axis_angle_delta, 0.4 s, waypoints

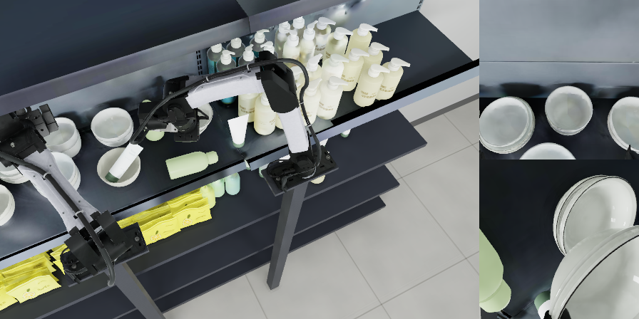R 204 -34 137, 40 -22 -89, 81 -37 45, 3. L 277 352 309, 84 -2 -54, -2 -100 2, 92. Camera -516 156 1116, 48 -23 -84, -43 -90 0

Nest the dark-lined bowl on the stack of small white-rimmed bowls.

right position: 5.5 -1.3 -1.3; rotation: 0.14 -0.48 0.86 4.8; gripper: 0.0
left position: 0.0 0.0 0.0
